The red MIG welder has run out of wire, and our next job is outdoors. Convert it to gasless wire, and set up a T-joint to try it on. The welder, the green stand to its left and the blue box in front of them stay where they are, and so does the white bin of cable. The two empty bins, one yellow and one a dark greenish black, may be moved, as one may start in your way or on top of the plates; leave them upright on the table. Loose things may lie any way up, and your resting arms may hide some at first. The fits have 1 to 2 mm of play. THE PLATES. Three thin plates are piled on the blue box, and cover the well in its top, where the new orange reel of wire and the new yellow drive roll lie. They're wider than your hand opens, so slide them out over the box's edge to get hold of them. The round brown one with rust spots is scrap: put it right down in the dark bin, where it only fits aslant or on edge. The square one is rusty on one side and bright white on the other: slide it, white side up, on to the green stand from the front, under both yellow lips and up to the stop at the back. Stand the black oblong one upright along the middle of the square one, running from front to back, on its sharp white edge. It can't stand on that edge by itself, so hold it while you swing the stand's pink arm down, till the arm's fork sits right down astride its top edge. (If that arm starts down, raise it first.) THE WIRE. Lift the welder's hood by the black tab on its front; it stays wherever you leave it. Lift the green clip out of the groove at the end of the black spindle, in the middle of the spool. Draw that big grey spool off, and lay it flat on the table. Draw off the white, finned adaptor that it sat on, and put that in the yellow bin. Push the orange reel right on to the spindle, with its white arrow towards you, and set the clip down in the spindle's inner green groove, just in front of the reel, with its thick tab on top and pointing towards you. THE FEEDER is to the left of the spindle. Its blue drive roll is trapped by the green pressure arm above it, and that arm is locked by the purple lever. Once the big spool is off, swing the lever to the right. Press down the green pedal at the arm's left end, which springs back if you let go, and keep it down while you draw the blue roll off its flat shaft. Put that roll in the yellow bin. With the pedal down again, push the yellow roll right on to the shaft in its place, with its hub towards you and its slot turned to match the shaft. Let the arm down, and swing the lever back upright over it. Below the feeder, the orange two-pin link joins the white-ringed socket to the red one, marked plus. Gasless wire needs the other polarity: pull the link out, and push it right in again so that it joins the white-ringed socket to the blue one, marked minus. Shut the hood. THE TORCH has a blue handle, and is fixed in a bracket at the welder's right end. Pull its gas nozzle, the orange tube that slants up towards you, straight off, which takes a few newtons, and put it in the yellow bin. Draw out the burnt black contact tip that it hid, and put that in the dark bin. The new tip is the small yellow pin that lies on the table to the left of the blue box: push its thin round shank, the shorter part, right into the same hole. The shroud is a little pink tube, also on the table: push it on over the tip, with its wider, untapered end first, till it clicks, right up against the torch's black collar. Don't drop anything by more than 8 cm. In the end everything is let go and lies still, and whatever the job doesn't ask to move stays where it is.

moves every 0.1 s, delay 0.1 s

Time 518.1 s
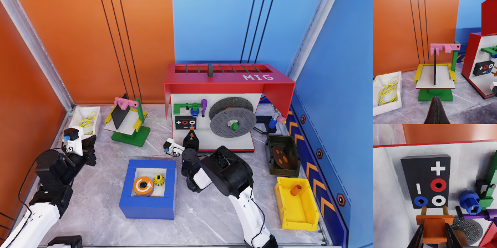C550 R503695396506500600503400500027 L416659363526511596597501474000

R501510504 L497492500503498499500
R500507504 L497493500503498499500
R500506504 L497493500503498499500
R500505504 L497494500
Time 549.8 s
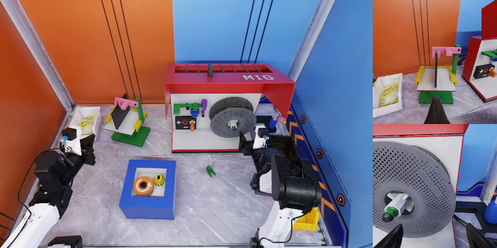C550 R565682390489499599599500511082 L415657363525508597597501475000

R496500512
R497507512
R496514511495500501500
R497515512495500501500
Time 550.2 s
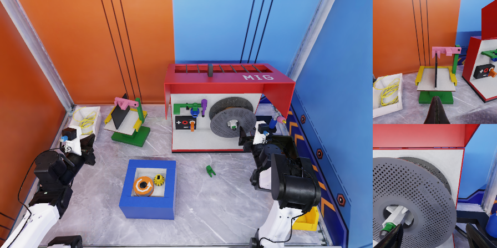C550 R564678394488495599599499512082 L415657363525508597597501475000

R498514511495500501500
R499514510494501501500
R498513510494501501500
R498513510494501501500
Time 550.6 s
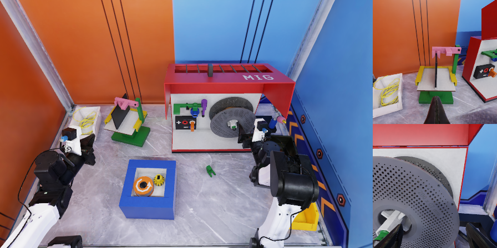C550 R564678396487495599599499512082 L415657363525508597597501475000

R498515508494501501500
R499516505494501501500
R499516503494501501500
R500515502495501501500
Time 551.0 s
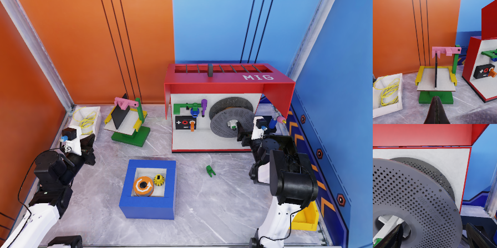C550 R564678399487495599599499513082 L415657363525508597597501475000

R499514502495501501500
R499514502495501501500
R500511502496501500500
R500507501
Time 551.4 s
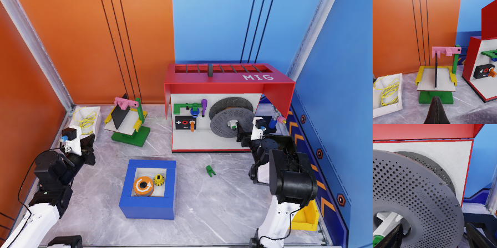C550 R563680399487498599599500513082 L415657363525508597597501475000

R501503501
hold
hold
R499499503
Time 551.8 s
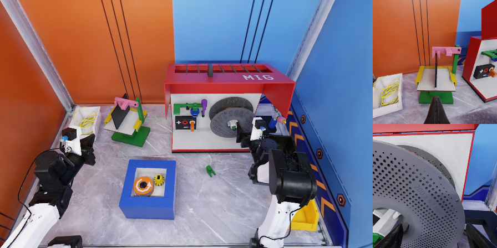C550 R564682399488500599599501512082 L415657363525508597597501475000

R499499506
R499500508
R499501508
R499501508
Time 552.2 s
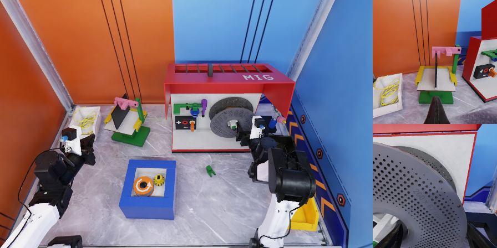C550 R563681401488500599599500512082 L415657363525508597597501475000

R499500508
R499500505
R499500502
hold
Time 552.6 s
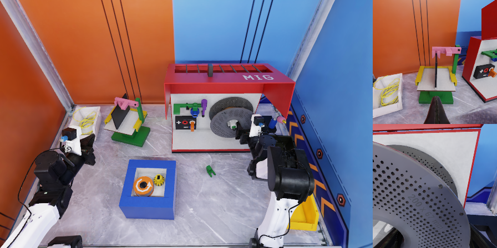C550 R563681403488500599599500512082 L415657363525508597597501475000

hold
R499500500500500500478
R500500500500500500478
R500499500501500500487
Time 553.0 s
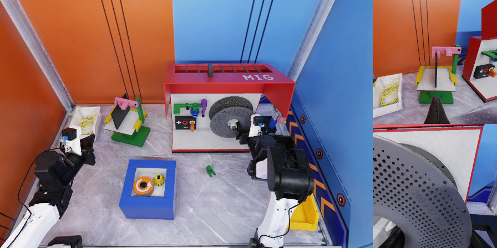C550 R563682403488500599599500512074 L415657363525508597597501475000

R500499500501500500487
R500499500501500500487
hold
hold
hold
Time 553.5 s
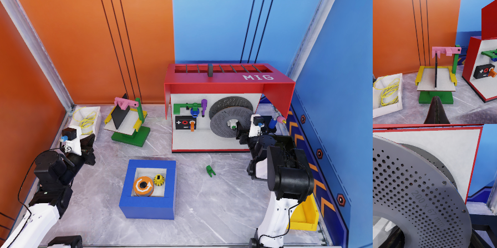C550 R563682403488500599599500512074 L415657363525508597597501475000

hold
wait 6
R500497498498500500490
R500495496496500500490
R500493495495500500490
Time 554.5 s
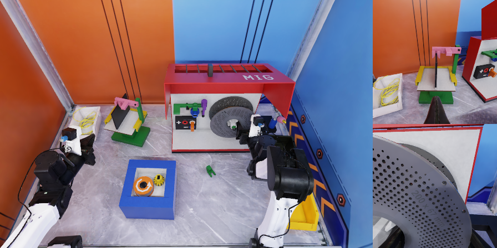C550 R563682403488500599599500512074 L415657363525508597597501475000

R500491493493500500490
R500491492493500500490
R500490492493500500490
R500491494496500499490
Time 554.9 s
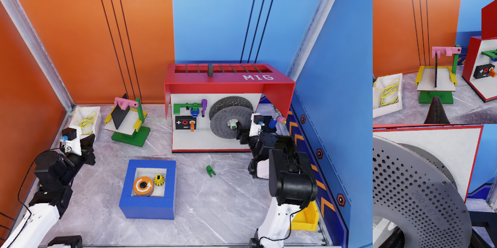C550 R563681402488506599599501512074 L415657363525508597597501475000

R500492496
R500492497
R500492497
R500492497
R500492497
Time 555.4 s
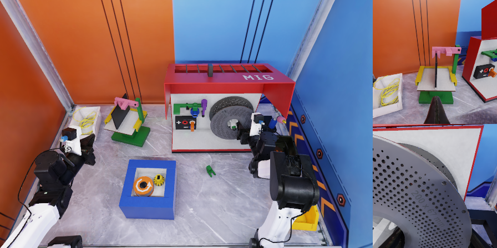C550 R563681402489509599599500511074 L415657363525508597597501475000

R500493497
R500493498
R500493499
R500493499
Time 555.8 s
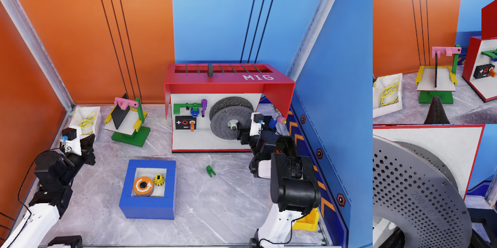C550 R563681401489511599599500511074 L415657363525508597597501475000

R500493500
R500493500
R500493500
R500493500
R500493500
R500493500
R500494500
R502493494
R503493488502501501490
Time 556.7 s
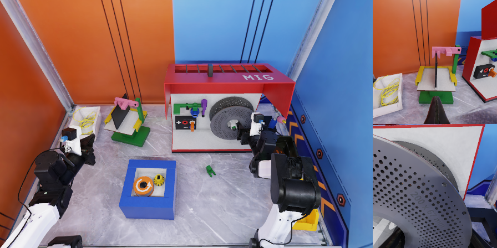C550 R563681401489512599599500511074 L415657363525508597597501475000

R502493483
R501493482
R500492483
R500491483503499499490
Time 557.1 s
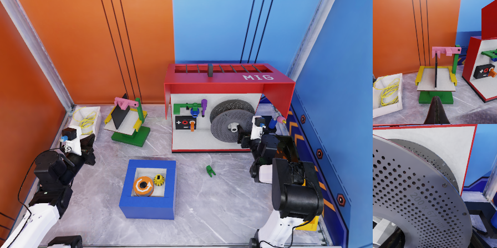C550 R563681396490513599599502510074 L415657363525508597597501475000

R500491484504499499490
R501491484504499499490
R501490484504498498490
R501490485504498498490
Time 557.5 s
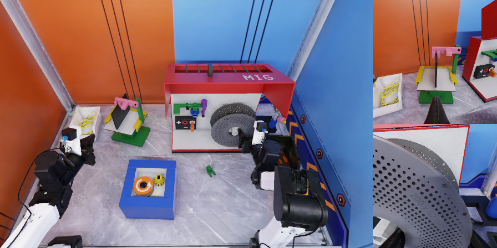C550 R563681390490513599600503509074 L415657363525508597597501475000

R501490485504498497490
R500490485504499497490
R501490486504499497490
R501490486504499497490
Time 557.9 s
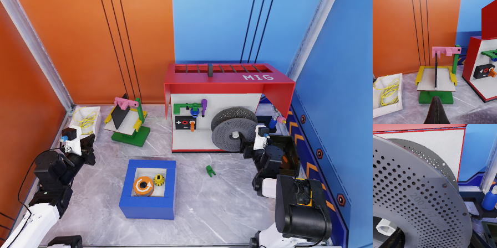C550 R563681383490513599599503510074 L415657363525508597597501475000

R501490485504499498490
R502490484504499498490
R502490482504499498490
R502491481504499497490
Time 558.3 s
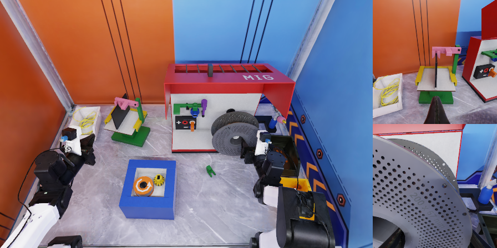C550 R563680378490513599599503510074 L415657363525508597597501475000

R502491487504499497490
R502491489504499497490
R503493491503499497490
R501501489
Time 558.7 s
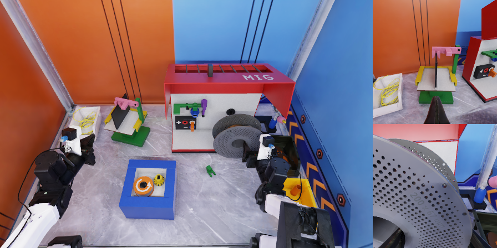C550 R564677371490510599599503510074 L415657363525508597597501475000

R501501491
R501501493
R501501494
R501501494
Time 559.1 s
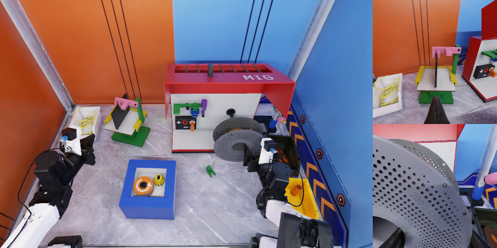C550 R564677368490509599599503510074 L415657363525508597597501475000

R500504493
R499511494496498498490
R499515497495498499490
R499517500494498499490
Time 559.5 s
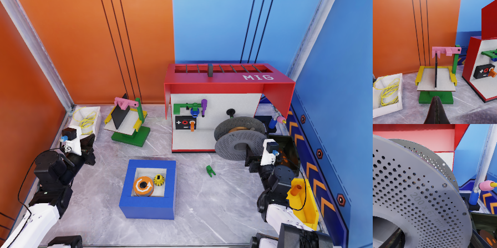C550 R565672365490504599600501509074 L415657363525508597597501475000

R499518501493499499490
R499518501493499499490
R499517501493499499490
R499516501494499499490
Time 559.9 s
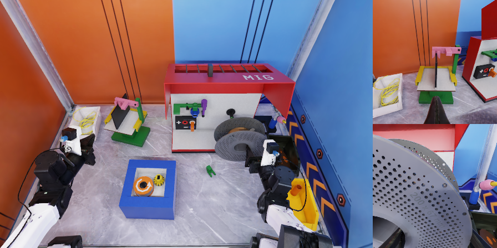C550 R565673365490504599600502510074 L415657363525508597597501475000

R500513501496499498490
R500509501497499498490
R500503500
hold
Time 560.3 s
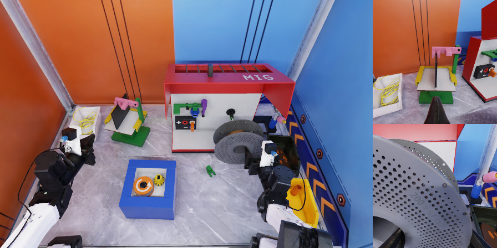C550 R564677365489510599599501511074 L415657363525508597597501475000

R500497500
R500496500
R500496501
R500496501
R500496501
R500496501
R500496501
R500496500
R500496493
R500496485499500499490
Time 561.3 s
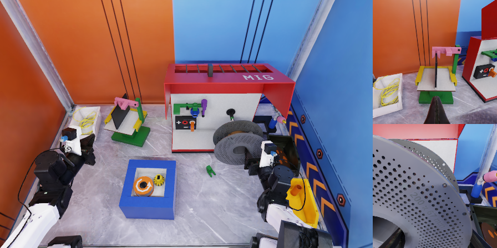C550 R564677365489510599599501511074 L415657363525508597597501475000

R500497488495498498490
R500504494490497496490
R500511502484496496490
R501509507483497495490
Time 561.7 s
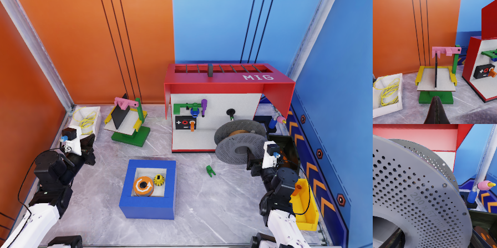C550 R565672361489507599599497511074 L415657363525508597597501475000

R501501505484497495490
R500499502485497495490
R499499498484496495490
R499501496483496496490
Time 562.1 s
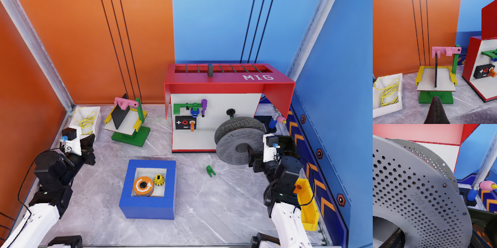C550 R565670364487521597599493515074 L415657363525508597597501475000

R498503492482496496490
R497504490482496497490
R496505486481496497490
R495506483480496498490
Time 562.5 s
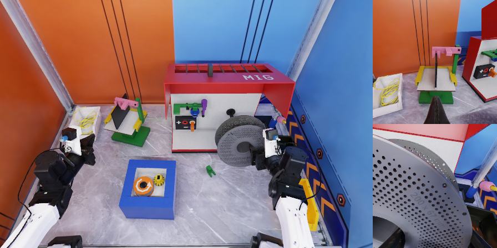C550 R565667363486533593598489518074 L415657363525508597597501475000

R494507480479496498490
R493509477478496499490
R493512474477497499490
R493515472476497499490
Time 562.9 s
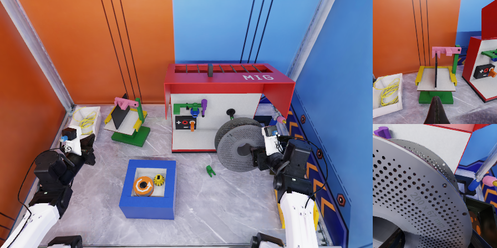C550 R565665359485547587597489523074 L415657363525508597597501475000

R493520468473498500490
R493524466471498500490
R493529463468498501490
R492534460466498501490
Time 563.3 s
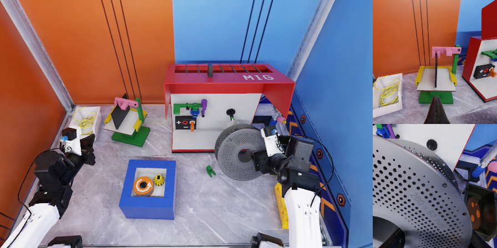C550 R564666353486562577596492525074 L415657363525508597597501475000

R492537458464499501490
R492539457463499501490
R493541457463500501490
R494542457463501501490
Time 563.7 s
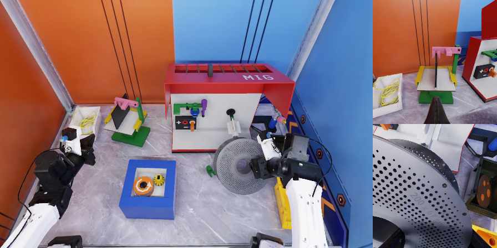C550 R563674345486581557596498526074 L415657363525508597597501475000

R495543457463501500490
R496542458463502500490
R497542459464503499490
R498542459465504498490
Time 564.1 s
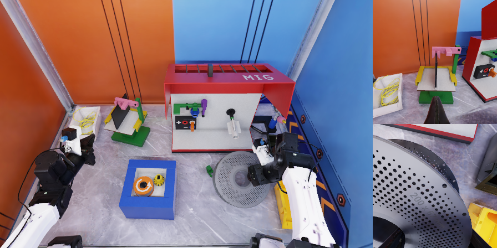C550 R563685339488594533597503525074 L415657363525508597597501475000

R497541460469503498490
R497540460471503499490
R497533461475502500490
R497528466480501500490
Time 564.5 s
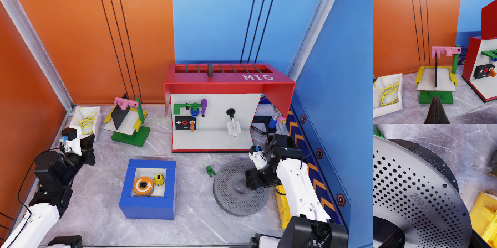C550 R564695335492598516598504521074 L415657363525508597597501475000

R496525470483501501490
R495525471484500501490
R494523471484500502490
R494521472485499502490
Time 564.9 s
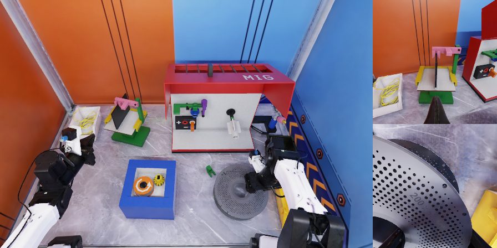C550 R564700334494599512598504519073 L415657363525508597597501475000

R494520471485499502490
R494520471485499502490
R494521470484499502490
R494521470484499502490
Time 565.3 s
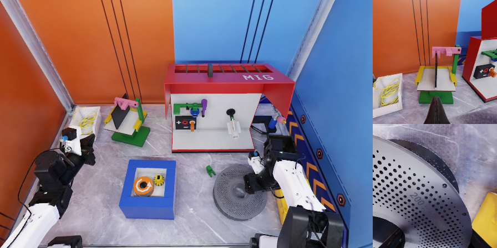C550 R564702334494599513598503519073 L415657363525508597597501475000

R494521470484499502490
R494521470484499502490
R494520469484499502490
R494520468484499502490
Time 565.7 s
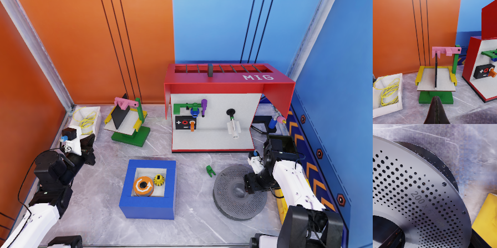C550 R564702335494599513598504519073 L415657363525508597597501475000

R494519468483499502490
R495519467483498502490
R496516468484498501490
R497512470486497500490
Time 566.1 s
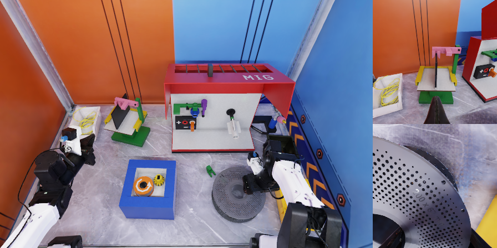C550 R563704334491599511598507517073 L415657363525508597597501475000

R499509473487497499490
R501506477489497498490
R502504482491498498490
R503502485493498497490
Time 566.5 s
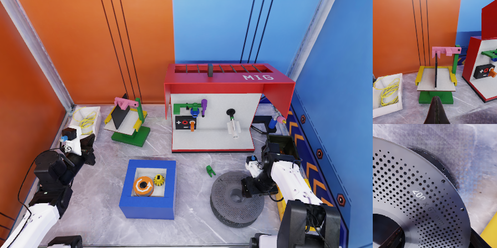C550 R561707331489599506598510518073 L415657363525508597597501475000

R503502485493498497490
R504502486493498497490
R504502486493499497490
R504502487494499497490
R504502489495499497490
